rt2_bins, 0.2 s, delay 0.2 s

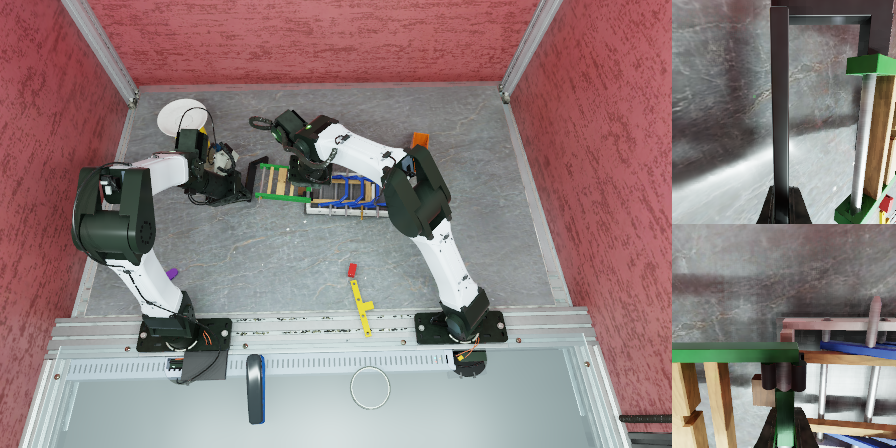R 361 30 62, 20 9 -97, -8 -99 -11, 12. L 339 192 42, 19 -55 -81, -6 -83 55, 8. Camera -195 -17 917, 46 -2 -89, -3 -100 0

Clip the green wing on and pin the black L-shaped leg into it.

0 128 128 128 128 128 128 255 128 126 126 109 130 129 255
